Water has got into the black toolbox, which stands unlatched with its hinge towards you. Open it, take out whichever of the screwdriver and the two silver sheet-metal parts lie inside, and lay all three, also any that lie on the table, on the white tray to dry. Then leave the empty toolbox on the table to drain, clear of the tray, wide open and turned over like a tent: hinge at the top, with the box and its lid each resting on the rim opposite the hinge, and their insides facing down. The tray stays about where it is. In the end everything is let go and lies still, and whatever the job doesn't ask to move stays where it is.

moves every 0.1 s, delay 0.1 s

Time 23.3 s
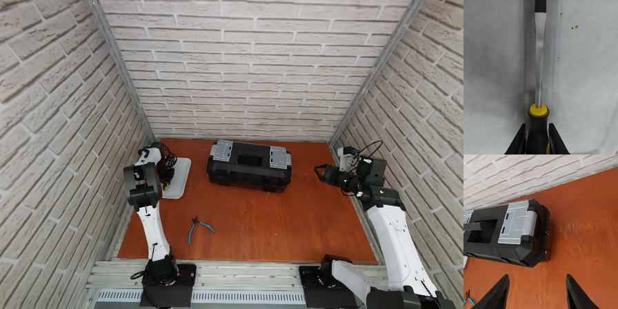C550 R589647360473558577591541501059 L416713384500600497600499492022

L496503504
L496503503
L496502503
L497502502
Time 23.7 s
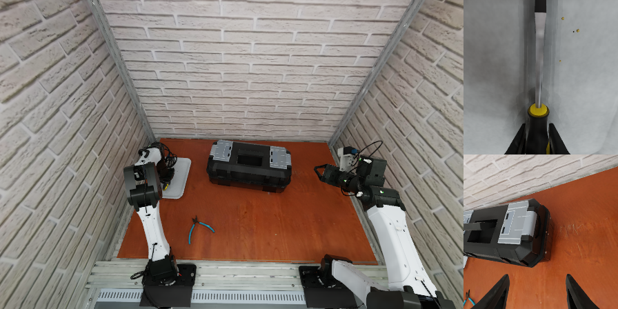C550 R589647360473558577591541501059 L415713384500600498600500492022

L498502501
L500502501
hold
hold
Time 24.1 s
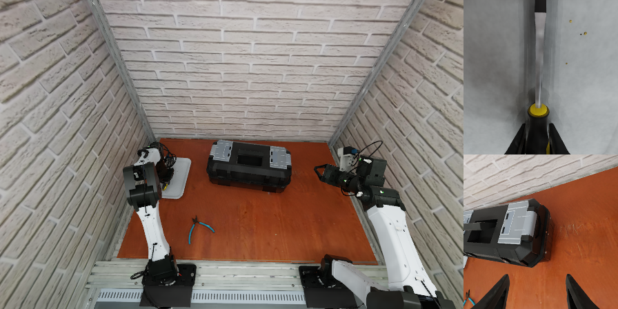C550 R589647360473558577591541501059 L414714385500600498600500492022

hold
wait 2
L500499500500500500514
L500499500500500500513
L500499500500500500511
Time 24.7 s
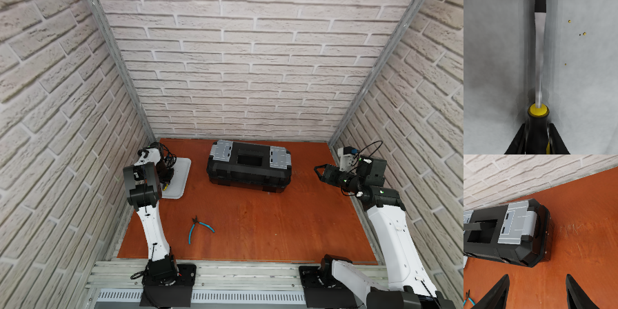C550 R589647360473558577591541501059 L415714385501600498600499492022

hold
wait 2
L500480500
L500460500
L507441507504504499500
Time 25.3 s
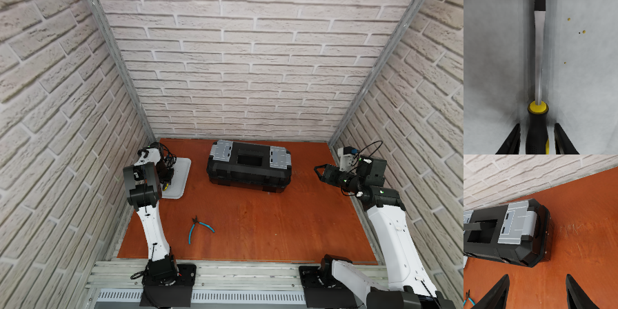C550 R589647360473558577591541501059 L415713384501600497600499492033

L513428513507507498500
L526431517511513496505
L535435521514517494505
L544442521515521493507
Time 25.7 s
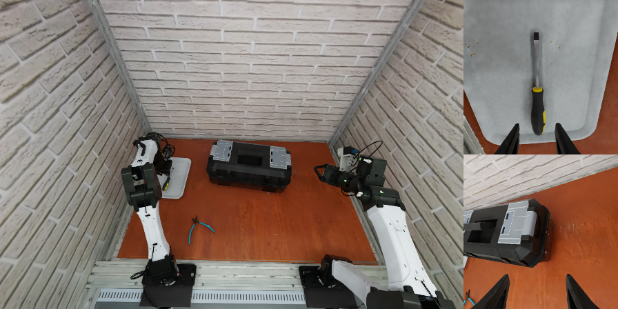C550 R589647360473558577591541501059 L416698390503600504599498486036

L547447522516522493500
L546447521518522493505
L546444520519522493500
L546440519521522494505
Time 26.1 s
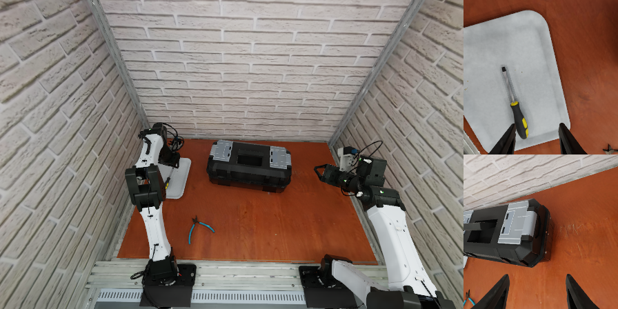C550 R589647360473558577591541501059 L429688396512598513594493466043

L546438518522523494500
L547439513522523494505
L548439510522523494500
L549441507522523493500
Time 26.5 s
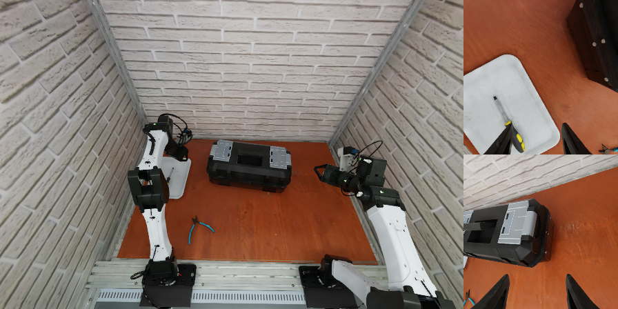C550 R589647360473558577591541501059 L442676400522595524584494446049

L550442506522524493500
L550445506523524493500
L550448506523524493500
L538456505519518495500
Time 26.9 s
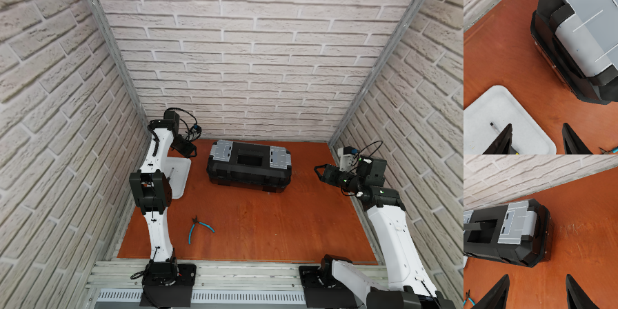C550 R589647360473558577591541501059 L455667401534589530570498429050

L539459504519518494506
L541459504519520494506
L534462504517516495500
L540462502518518494500
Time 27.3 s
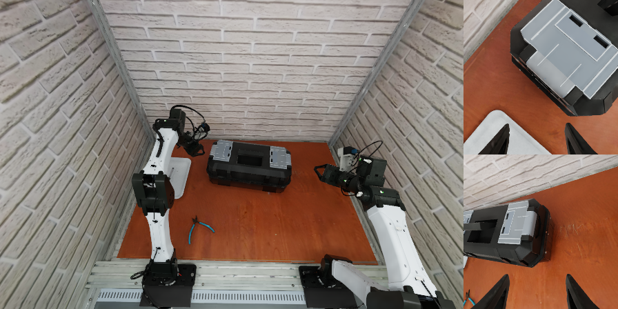C550 R589647360473558577591541501059 L466662401543584532557502418055

L544463501519520493500
L551465500519524493500
L556467499520526492500
L557470498519527492500
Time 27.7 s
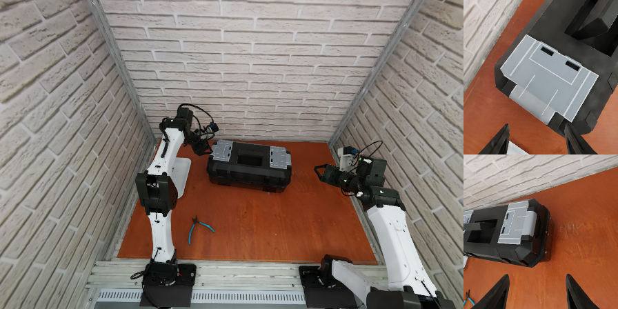C550 R589647360473558577591541501059 L475659401551580532544508411055

L556477498518527491500
L540482500514520493500
L540489498513519493500
L543492495513520493500
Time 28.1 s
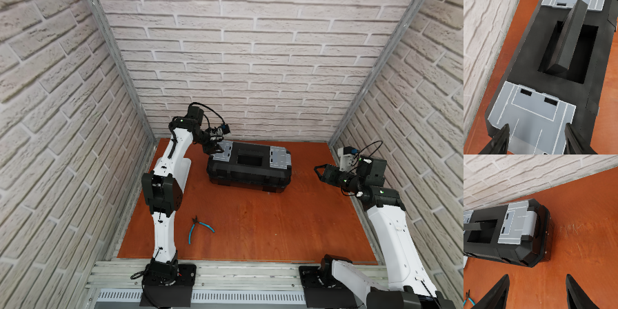C550 R589647360473558577591541501059 L491655399564572527520518404055

L536492496512517493500
L539495492511518493500
L536497491510517493500
L535496491510517493500
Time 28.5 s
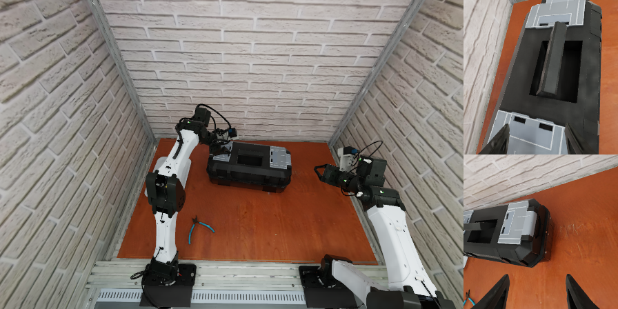C550 R589647360473558577591541501059 L500654397570567523506526404055

L528495494508513494500
L525495494507512494500
L522496494506510494500
L521498494506510495500
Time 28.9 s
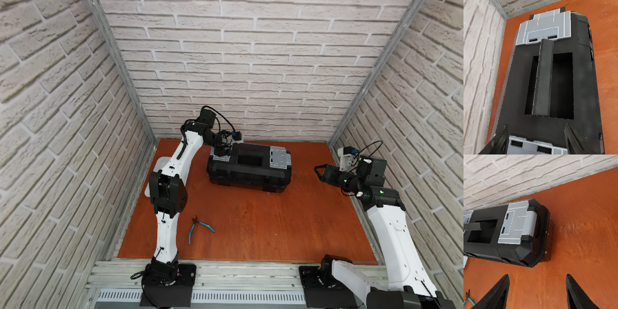C550 R589647360473558577591541501059 L506654395574564519497531405055

L521498493505509495500
L520496494505509495500
L519496494505508495500
L518497495504508495500
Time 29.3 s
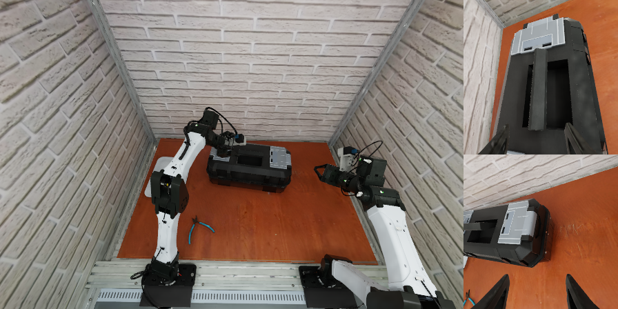C550 R589647360473558577591541501059 L510654394577562516491535407055

L518498494504508496500
L515497495503507496500
L513496497503505496500
L510495498503504496500
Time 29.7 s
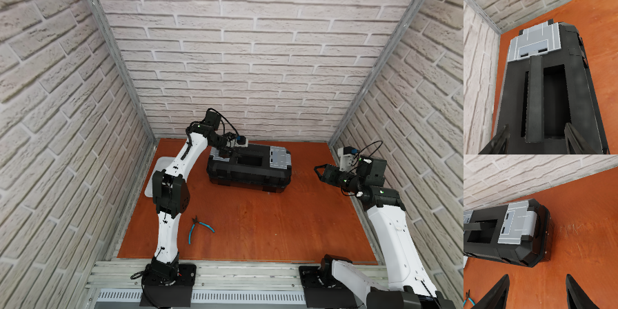C550 R589647360473558577591541501059 L513655392579560513488537408055

L509495498502503497500
L509496498502503497500
L509496498502503497500
L508496498501502497500
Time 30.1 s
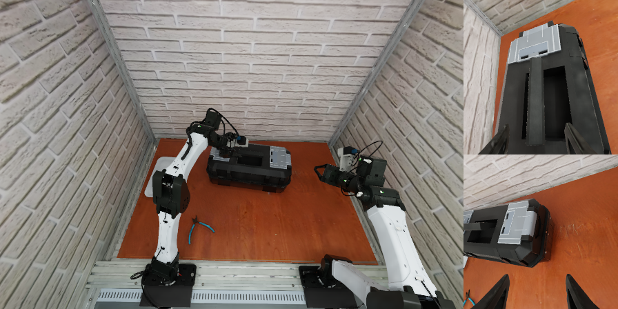C550 R589647360473558577591541501059 L514654392579559513487538408055

L505498498
hold
hold
L499498500
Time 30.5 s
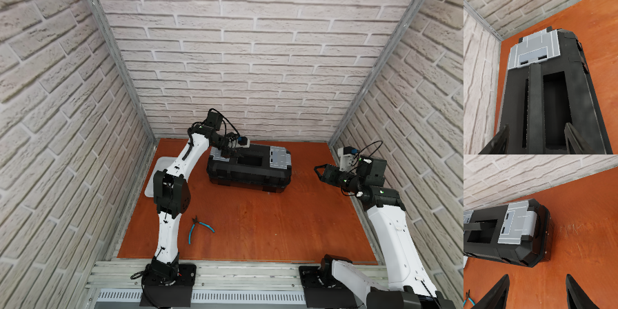C550 R589647360473558577591541501059 L515654392581558512486539409055

L499498500
hold
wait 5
L509507504
L517514507
